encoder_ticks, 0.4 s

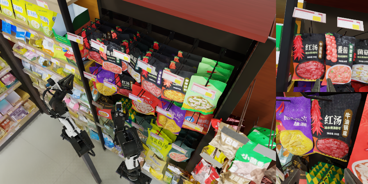R joints 53 87 19 68 20 -1, 279 43 1209, 84 54 0, 54 -84 2, 64. L joints 70 27 23 71 57 -68, 165 275 1466, 86 -8 51, -14 -99 8, 10. Camera -302 -446 2273, 54 33 -77, 52 -85 0
2651,3041,2268,2819,2280,2033,64,2844,2355,2314,2851,2693,1273,10

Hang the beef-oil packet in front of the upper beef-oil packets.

2655,3107,2237,2906,2313,2049,65,2844,2355,2314,2851,2693,1273,10
